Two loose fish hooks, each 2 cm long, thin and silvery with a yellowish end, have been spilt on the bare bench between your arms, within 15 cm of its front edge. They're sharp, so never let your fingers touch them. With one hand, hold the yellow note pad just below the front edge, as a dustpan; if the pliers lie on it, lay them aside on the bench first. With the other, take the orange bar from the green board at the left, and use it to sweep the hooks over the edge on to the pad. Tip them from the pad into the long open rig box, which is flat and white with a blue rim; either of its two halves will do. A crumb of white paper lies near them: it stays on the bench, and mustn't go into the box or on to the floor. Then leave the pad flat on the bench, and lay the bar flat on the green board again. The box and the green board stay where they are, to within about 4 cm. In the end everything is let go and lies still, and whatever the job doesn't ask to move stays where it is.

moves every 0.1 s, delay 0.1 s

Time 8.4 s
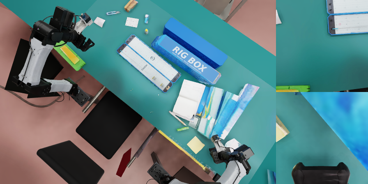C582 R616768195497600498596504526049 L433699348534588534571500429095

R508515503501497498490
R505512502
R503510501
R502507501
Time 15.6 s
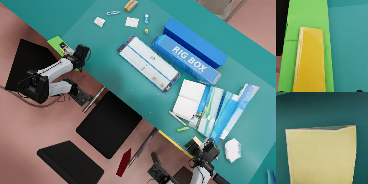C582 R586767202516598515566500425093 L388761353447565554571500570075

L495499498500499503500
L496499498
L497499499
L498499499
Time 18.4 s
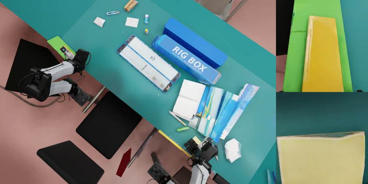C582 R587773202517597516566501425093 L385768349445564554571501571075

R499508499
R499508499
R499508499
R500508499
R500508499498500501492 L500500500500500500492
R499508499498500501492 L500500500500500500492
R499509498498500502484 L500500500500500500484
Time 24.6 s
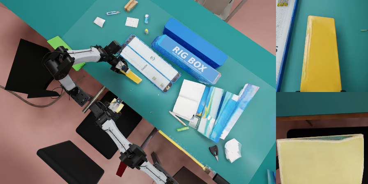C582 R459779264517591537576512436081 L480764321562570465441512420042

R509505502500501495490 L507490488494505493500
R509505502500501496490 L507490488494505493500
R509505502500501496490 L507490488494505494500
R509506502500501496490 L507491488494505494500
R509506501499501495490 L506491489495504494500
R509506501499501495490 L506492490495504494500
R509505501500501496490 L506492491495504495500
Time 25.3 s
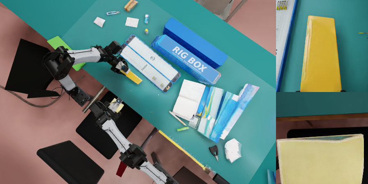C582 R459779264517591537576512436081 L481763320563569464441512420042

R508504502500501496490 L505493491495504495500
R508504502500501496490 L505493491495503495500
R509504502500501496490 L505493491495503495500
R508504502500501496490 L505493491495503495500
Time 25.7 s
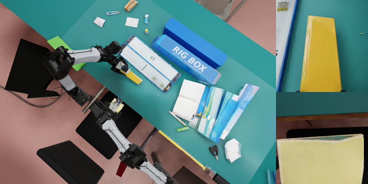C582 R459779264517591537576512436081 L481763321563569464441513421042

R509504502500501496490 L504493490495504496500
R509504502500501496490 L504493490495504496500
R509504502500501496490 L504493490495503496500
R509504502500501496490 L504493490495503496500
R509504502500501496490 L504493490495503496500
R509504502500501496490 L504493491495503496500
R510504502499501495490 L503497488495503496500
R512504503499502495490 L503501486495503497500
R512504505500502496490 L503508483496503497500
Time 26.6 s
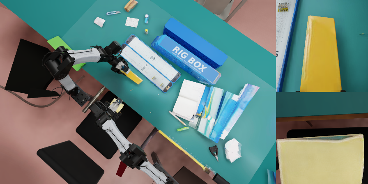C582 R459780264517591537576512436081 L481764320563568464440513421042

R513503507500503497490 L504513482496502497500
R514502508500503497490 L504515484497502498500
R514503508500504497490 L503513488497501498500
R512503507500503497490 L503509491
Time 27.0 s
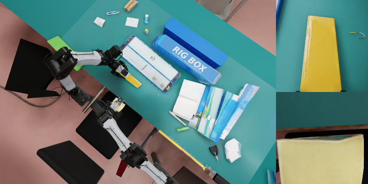C582 R462780266519591536574511434081 L480769315562568462439512422042

R510503506500503497490 L500510490499500499500
R507502504500502497490 L495509484500500501500
R507501503500501497490 L490508479501501503500
R507501503 L481506470501501504500
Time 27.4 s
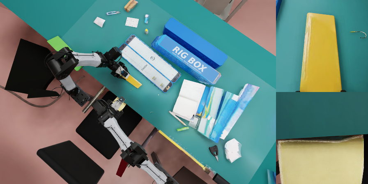C582 R463780267519591536574511433081 L480770315565568465440516421042

R507501503500501497490 L473506462499501505500
R507501503500501497490 L467506456497501506500
R507501503 L465506456495501506500
R507501503 L464506457495500506500
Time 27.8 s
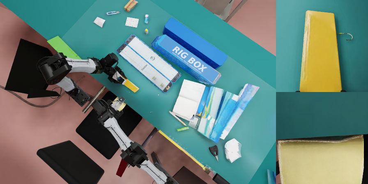C582 R463780267519591536574511433081 L473770305564569467439520423042

R507501503 L463506457495500506500
R507501503 L463506458495499507500
R507501503500501497490 L464506459495499507500
R507501503 L469506466495499506500
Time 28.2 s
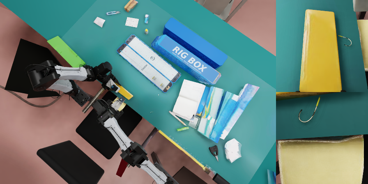C582 R463780267519591536574511433081 L465771294563571467439519423043

R507501503 L474506472495499506500
R505501501 L484501483495498505500
R502501500 L491496491495498505500
R496501496500498498490 L498484499496499503500
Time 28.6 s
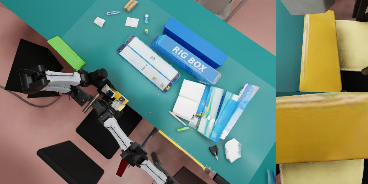C582 R463780267519591536574510433081 L458771287560573467439516423042

R491501491501497498490 L504472504496500502500
R491501484501496498490 L515462506497501500500
R492501477500494497490 L525457506497501498500
R503495469500494498490 L537464500497502498500
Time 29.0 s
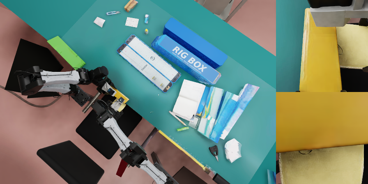C582 R463784264522591535575507434081 L460765290559574468440514422042

R511481470502495501490 L545474495496502499500
R521476466501495502490 L563477493497501497500
R524474470503495504490 L570482491497501496500
R527477470503495504490 L575484491497500495500
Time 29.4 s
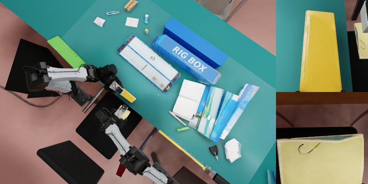C582 R473784250527591532578500437081 L476759289555576465437511423042

R529481468503495503490 L578483492497499493500
R530484468502495503490 L579482492497499493500
R532485469502495502490 L579482491497499493500
R532486473502496502490 L572484490497499494500
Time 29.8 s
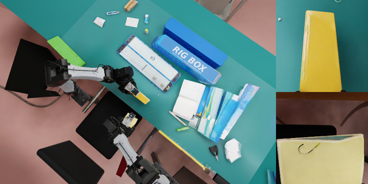C582 R484781238527591532580498439081 L496759288556575465437511423042

R531488476502497502490 L563488489497499494500
R527492485502499502490 L544495488497499496500
R524496492502500502490 L530501487497499497500
R517498502502502502490 L516505487498500497500
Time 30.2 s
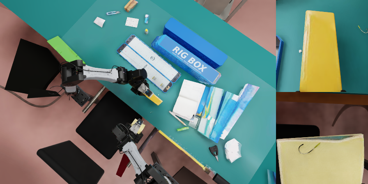C582 R497780230527591531580497439081 L514760285557574465438511422042

R514499506502503502490 L510505487498500496500
R508498507502502503490 L508501490498500495500
R505498504 L506501492497500495500
R502498501 L506499493497500496500
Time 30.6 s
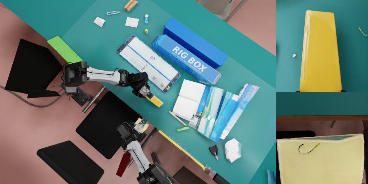C582 R501781232528591531577498436081 L514763283558574466439512422042

R499497499 L507497494497501496500
R499497498 L507495494498501496500
R499497498 L506496494498501496500
R500497497 L506496494498501497500
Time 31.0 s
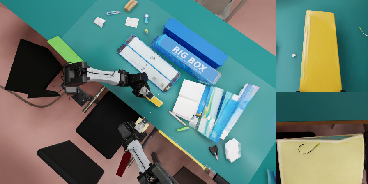C582 R501781232528591532577499436081 L515763283559574466439512422042

R500497497 L505496494497501497500
R500497497 L505496494497501497500
R499497498 L505496494497501497500
R499496498 L505496494497501497500
R499496498 L505496494497502497500
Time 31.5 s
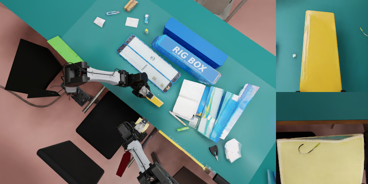C582 R501781232528591531577498436081 L515763283559574466439513422042

R499496498 L505496494497502497500
R499496498 L504497494498502498500
R499496499 L504497494498502498500
R498495499 L504497494497502498500
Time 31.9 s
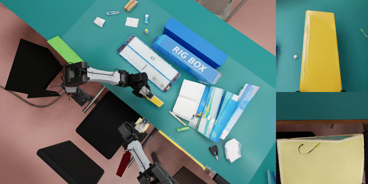C582 R502781232528591531577498437081 L515762283559573466440513421042

R498496499 L503498494497502498500
R498497499 L504497494498502498500
R498497499 L504497494498502498500
R498497499 L503498494498502498500
R498497499 L503498494498502498500
R498497499 L503497494497502498500
R498498499 L503498494498502498500
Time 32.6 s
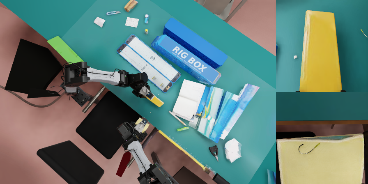C582 R502781232527591532577499437081 L515762283559573466439513421042

L503498494498502498500
L503498494497502498500
L503498494497502498500
L503498494498502498500
R501500500500501500490 L502502492
R503500500 L502505489498501499500
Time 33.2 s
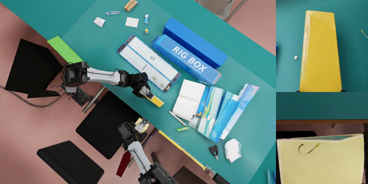C582 R501780232526591532578500437081 L515762283560573466440513422042

R505500502 L502511484
R508500503500503500490 L502516481499501500500
R509500504500503500490 L501517484
R509500504500503500490 L501516487500500500500
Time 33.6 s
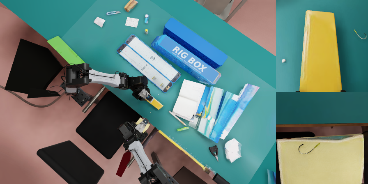C582 R503780232527591531576499435081 L514767278558574465438512423042

R507500503 L501513491
R505500503501502500490 L502510492
R503499502 L497509488501499500500
R501499502 L493509485501499502500
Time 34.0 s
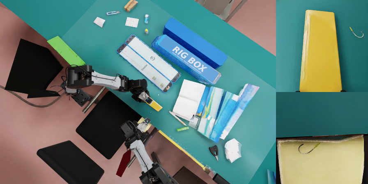C582 R505781233528591530575499434081 L514770277559574467439513422042

R501499502 L484508477502500504500
R501499502 L476508470502501505500
R501499502 L468506463501502505500
R501499502 L462505457500503506500
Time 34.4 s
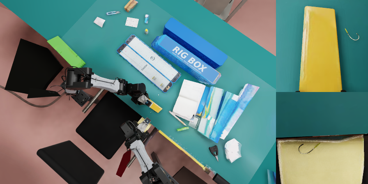C582 R505781233528591530575499434081 L511771271560575471441517421043

R501499501 L460505457499502507500
R501499501 L462505461499501507500
R501499501 L466505467499500507500
R501499501 L471504474499500506500
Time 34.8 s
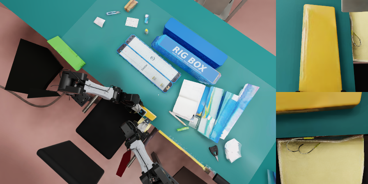C582 R505781233528591531575499434081 L502771259558576471439517422043

R499499500 L480500485499500506500
R497499499500499500490 L487494494499500505500
R492499496500497500490 L494482505498499504500
R486499494500495500490 L498471512498498503500
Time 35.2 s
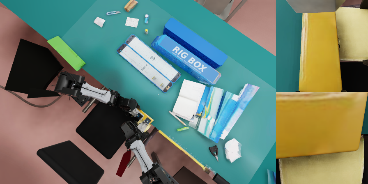C582 R505780233528591531575499434081 L499772256556578472439515422043

R481497491500493500490 L497463525498492501500
R478495489500492500490 L499457537497485498500
R481486491500493500490 L491460552495474496500
R486479492500495499490 L481470563495465496500
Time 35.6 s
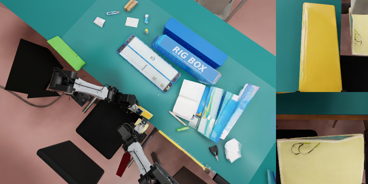C582 R499779230525591533580500440081 L497762266558578478450513415043

R492467496500497499490 L470483571494458498500
R494458499 L470487575494455498500
R497455503 L472486577494453496500
R500457505 L472485578495452495500
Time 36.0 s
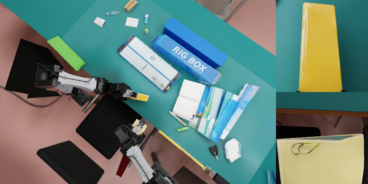C582 R497768230523591535581502441081 L486759289562578501489509401043

R506468513499501499490 L471485578495452495500
R510476520499501499490 L469486577495452496500
R516485532499502501490 L467487577496452496500
R515490541500502502490 L464489575496452496500
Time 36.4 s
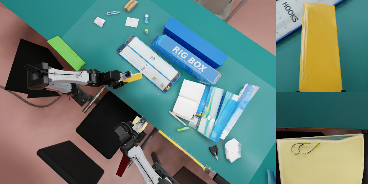C582 R499760235523590536579504439081 L478757310559577524532505405043

R513496547500501503490 L456491567497452497500
R510502549500500503490 L449491559498452497500
R509505548500500504490 L438491544499452496500
R507503550501500505490 L428493535501452497500
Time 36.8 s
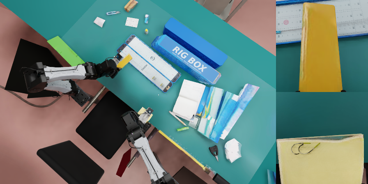C582 R507757251522591536575508434081 L463755332540578548576502435043

R507501553502500506490 L418497526501451498500
R506501554503500506490 L413499523502450500500
R507502554503500505490 L410500520502449501500
R507503553502500505490 L408501518502450501500
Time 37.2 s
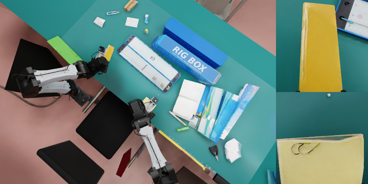C582 R512755267519590539571514432081 L439755340514578561597500478043

R507503553502501506490 L407501517502450502500
R509504551501501506490 L407501515502451502500
R509507546501500505490 L409500513502452503500
R508510543500500504490 L411500511502453503500
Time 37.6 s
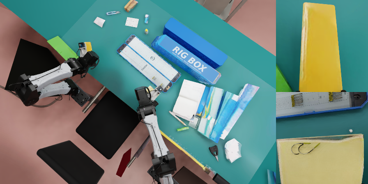C582 R516754283516589542568521430081 L415756345486578561597499523043

R505515536498499503490 L422503508502459503500
R503518532498499503490 L432506506501465503500
R502522523497498502490 L453510504501476504500
R501523517496497501490 L468511504502484503500
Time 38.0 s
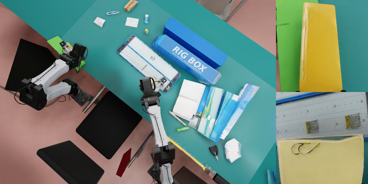C582 R520755296514589544565525429081 L389759348458579546575502566043

R499520512497497500490 L484508504503492503500
R498517510498497500490 L492505504504496502500
R497514506498498501490 L494500504503497502500
R496511506 L494497503503498502500
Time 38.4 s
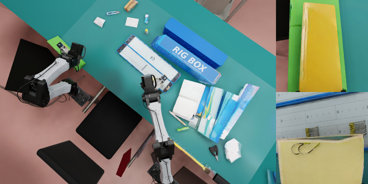C582 R521758298514589543566524429081 L387763348456578544572502569043

R496511505 L494496502502498503500
R496512504 L494496501502498503500
R496512504 L494497500501498503500
R496512504 L494497500501498503500
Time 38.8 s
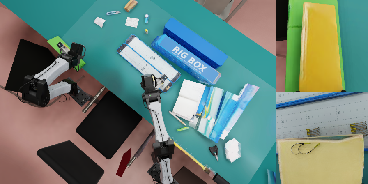C582 R521758298514589543566524429081 L387763349456578545572500570043

R496512504 L494497500501498503500
R496512504 L494497500501498503500
R496512504 L494497499501498503500
R496512504 L494497499501498503500
R496512504 L494497499501498503500
R496512504 L494497499501498503500
R496511504 L494497499501498503500
R497507503 L494497499501498503500
R498502504 L495497499
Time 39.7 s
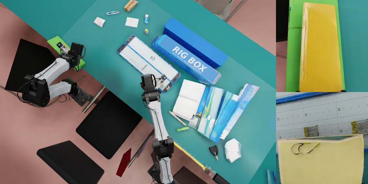C582 R520761298513590541566523429081 L386763349455577545571501570043

R498500504 L496498499
R498500504 L497499499
R498501503 L498499499
R498501503 L498499499
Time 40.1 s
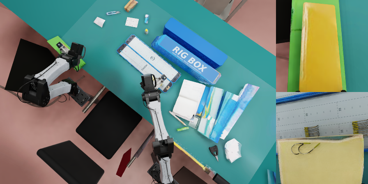C582 R520760299513590541566523429081 L386762349454577545571501570043

R498501503 L498499499
R499502503 L498499499
R499502501 L498499499
R499503501 L498499499
